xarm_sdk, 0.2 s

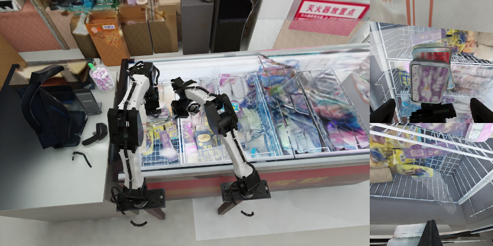R 402 59 1, -13 40 -90, -97 -24 3, 0. L 397 147 123, 4 -8 -100, 100 9 3, 94. Camera -165 35 956, 49 -3 -87, -8 -100 -2
right.set_servo_cartesian([401.9, 59.0, 1.3, 177.8, 25.1, -77.0])
right.set_gripper_position(0)
left.set_servo_cartesian([397.2, 146.7, 123.2, 178.2, 4.5, 95.1])
left.set_gripper_position(850)

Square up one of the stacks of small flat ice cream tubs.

right.set_servo_cartesian([405.6, 53.0, 9.0, 179.0, 24.5, -76.8])
left.set_servo_cartesian([397.2, 146.7, 123.1, 178.2, 4.5, 95.1])
